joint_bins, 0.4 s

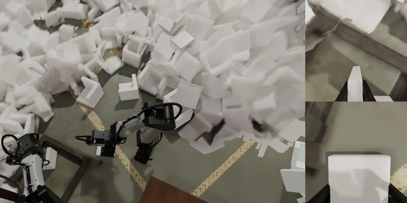R joints 29 67 22 -23 2 5, 197 -159 17, 34 14 -93, 39 -92 0, 80. L joints -31 128 103 -50 -26 -56, 454 73 74, 42 25 -87, 49 -87 -2, 20. Camera -165 30 1133, 20 -43 -88, -91 -41 0

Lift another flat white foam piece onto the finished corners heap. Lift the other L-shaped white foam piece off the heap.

128 128 128 129 129 128 104 128 128 129 128 129 129 0
